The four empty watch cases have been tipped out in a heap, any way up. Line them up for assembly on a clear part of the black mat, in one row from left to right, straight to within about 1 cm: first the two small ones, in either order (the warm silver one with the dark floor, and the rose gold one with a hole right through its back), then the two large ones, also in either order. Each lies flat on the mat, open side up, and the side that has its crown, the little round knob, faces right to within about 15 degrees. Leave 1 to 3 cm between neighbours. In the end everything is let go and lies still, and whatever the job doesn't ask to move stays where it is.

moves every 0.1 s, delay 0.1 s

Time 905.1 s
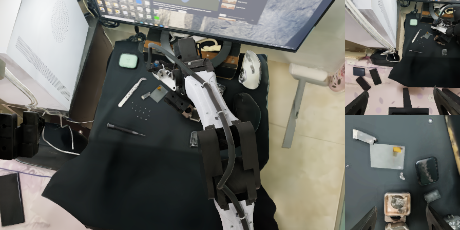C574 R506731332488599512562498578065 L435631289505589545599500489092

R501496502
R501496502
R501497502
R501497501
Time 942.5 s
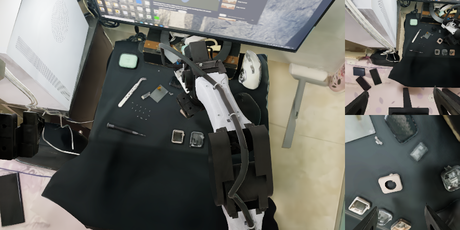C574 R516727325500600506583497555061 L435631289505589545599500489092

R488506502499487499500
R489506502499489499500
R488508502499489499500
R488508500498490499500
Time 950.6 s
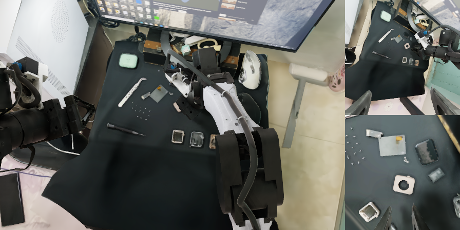C574 R510726326474595518573507568024 L453656300542579544586450507083

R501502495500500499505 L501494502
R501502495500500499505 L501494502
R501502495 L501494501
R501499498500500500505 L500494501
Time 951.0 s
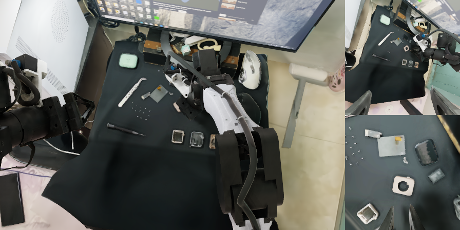C574 R510727325474595517573508568018 L453655301542579544586450507083

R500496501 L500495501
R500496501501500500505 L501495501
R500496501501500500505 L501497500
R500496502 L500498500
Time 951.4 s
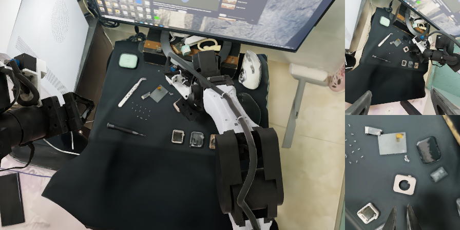C574 R510727324475595516573508568011 L453654301542578546586450506083

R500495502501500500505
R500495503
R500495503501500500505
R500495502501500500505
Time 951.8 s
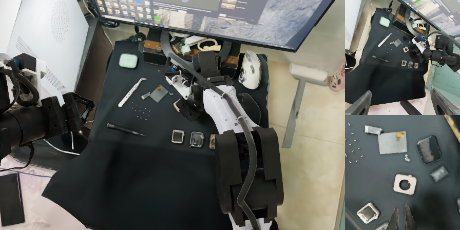C574 R510727324475595516573508568005 L453654301542578546587450506083

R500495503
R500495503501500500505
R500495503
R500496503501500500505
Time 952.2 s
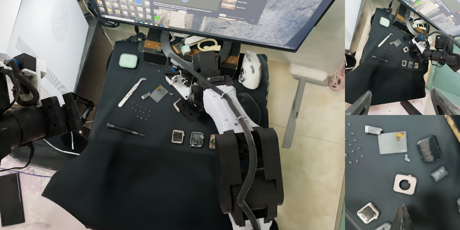C574 R510727324475595516573508568000 L453654301542578546587450506083

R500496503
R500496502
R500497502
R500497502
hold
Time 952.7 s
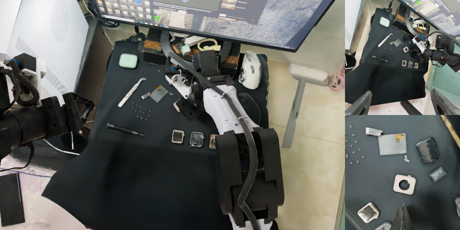C574 R510727325474595517573508568000 L453654301542578546587450506083

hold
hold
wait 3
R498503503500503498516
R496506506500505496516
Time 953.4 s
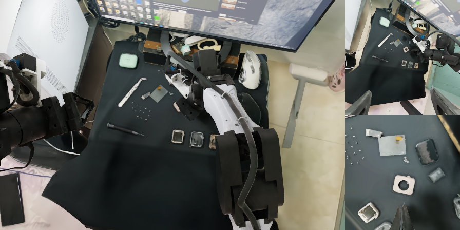C574 R510726325475595517573507568003 L453654301542578546587450506083

R494509508499508495525
R492514507498509495516
R495518501497508497508
R498526497495509497517
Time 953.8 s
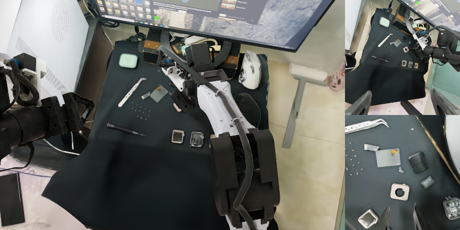C574 R507722330478595523576501565030 L453654301542578546587450506083

R499531495494509496516
R498532497494509496507
R496532496494508496516
R497532495494509496516
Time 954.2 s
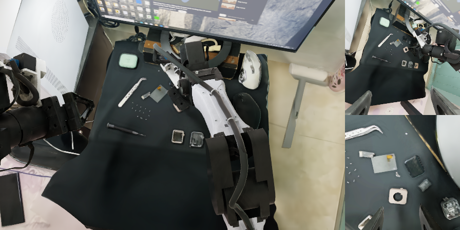C574 R506723333483595525580498560054 L453654301542578546587450506083

R497533495494509496508
R499532493493507497500
R501531491493506498500
R502529490494504498500
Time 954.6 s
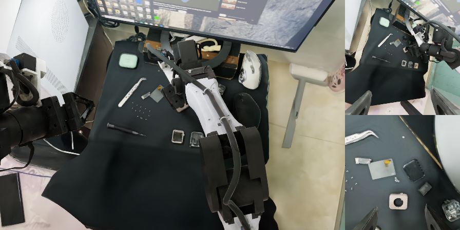C574 R505724334486596526583497556062 L454654301542578546587450505083

R502528490494503499500
R501528490494503499500
R501528490494503499500
R501524490495502499500
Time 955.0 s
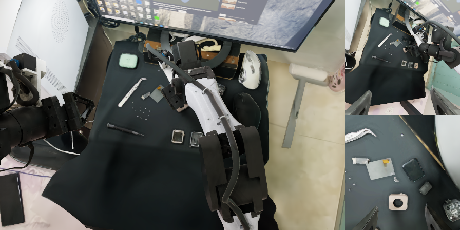C574 R505726334487596525584497555062 L454654301542578546587450505083

R500515493497501499500
R499506497
R499502498
R500502498
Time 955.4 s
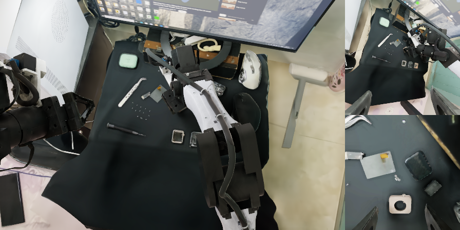C574 R506730332489597522584498554062 L454654301542578546587450505083

R501502499
R501502498
R501502498
R501503498
R501502498
R501502498
R500502498
hold
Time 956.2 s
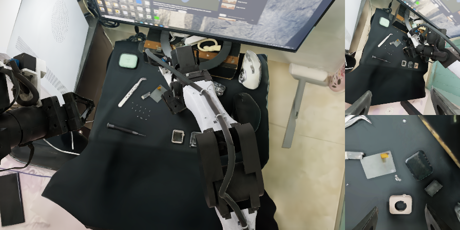C574 R506731332489597522584498554062 L454654301542578546587450505083

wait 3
R502504499499501499500
R504509498498502498500
R504513496498502498500
R503512497
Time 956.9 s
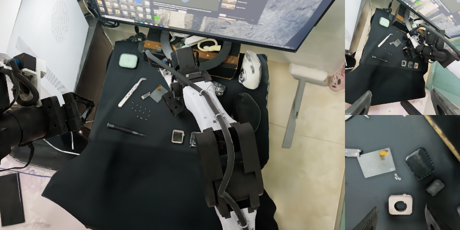C574 R506734330490598520585497553062 L454654301542578546587450505083

R502508497498501500500
R501505498
R501505497
R501505498498501500500
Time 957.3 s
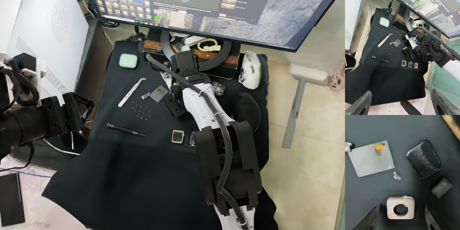C574 R507736329491598519585498553062 L454654301542578546587450505083

R501506497
R501506497
R501503499
hold
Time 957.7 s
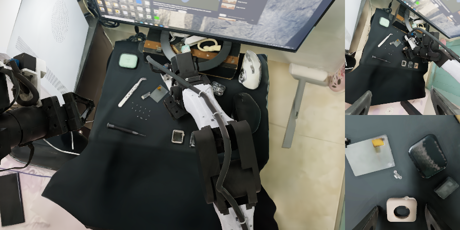C574 R507738329491598518585498553062 L454654301542578546587450505083

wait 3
R500501499499501500495
R500501500499501500495
R501501500499501500490
R501501500499500500490
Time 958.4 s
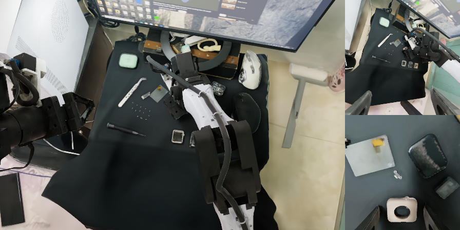C574 R507738329491598517585499552054 L454654301542578546587450505083

R501501500500500500490
R501500501500500500490
R501501501500500499490
R501500501500500499490
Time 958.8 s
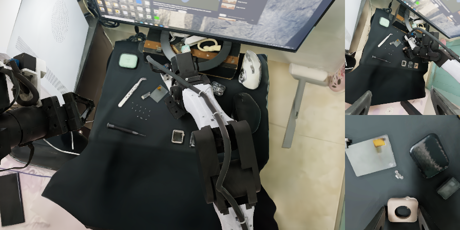C574 R506738329490598517585499552041 L454654301542578546587450505083

R502500501500500499490
R502500500500500499490
R502500500500500499495
R501500500500500499495
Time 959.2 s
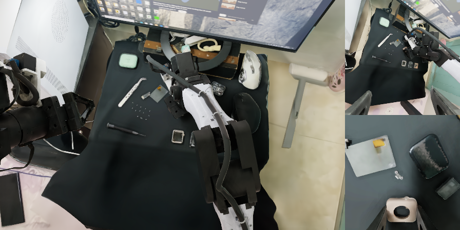C574 R506738329490598517585499552038 L454654301542578546587450505083

R501500500500500499495
R501500500500500499505
hold
hold
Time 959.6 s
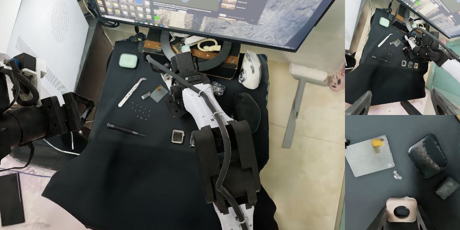C574 R507738329491598517585498552038 L454654301542578546587450505083

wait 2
R499495502501500501500 L507506502497499495500
R499490505502500501500 L514513505494498490500
R498478510505500501500 L521522506490497484500
R497467515507500502500 L526533504485496481500
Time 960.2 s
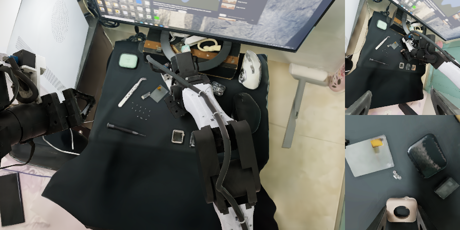C574 R507738329492598517585498552038 L456653304546574549583445505083

R497456514511500507500 L530540499481496479495
R497445514515501512500 L531541497479496479495
R495440508516501519500 L531540497478497478495
R497440505516502525500 L531540497478497478500
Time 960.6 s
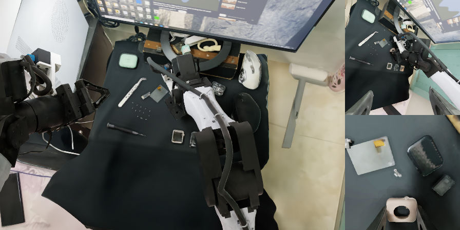C574 R507733329487596524585498552038 L464661309560568543570430514078

R498447499514502529500 L531540496477497478500
R496454493512501531500 L531540493476497479500
R492456490511499532500 L530539493475498479495
R489454489511498532500 L530539493475498479495
